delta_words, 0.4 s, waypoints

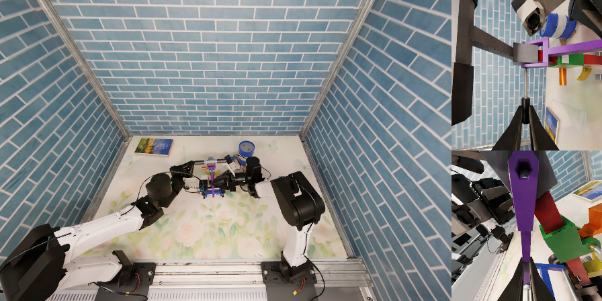R -45 658 366, -99 5 -13, -8 56 82, 9. L -136 576 404, 38 14 91, 3 99 -16, 11. Camera 801, 1 77 64, 100 -1 0

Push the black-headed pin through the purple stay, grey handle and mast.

R left 2 near 2 tipaway 0 close 9 L right 5 near 1 cw 1 close 11
